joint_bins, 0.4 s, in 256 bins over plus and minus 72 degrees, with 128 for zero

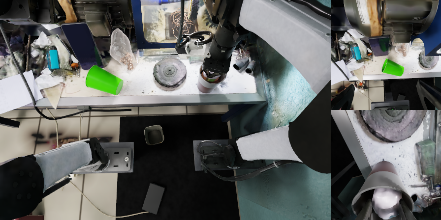R joints 14 89 68 -69 0 -60, 256 -145 498, 0 1 -100, 96 -27 0, 36. L joints 12 77 98 -85 7 12, 274 247 697, 47 -3 -88, -2 -100 2, 92. Camera -8 1 975, 28 -1 -96, -3 -100 0

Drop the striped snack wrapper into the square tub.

128 122 140 116 129 129 92 128 128 128 128 128 128 255
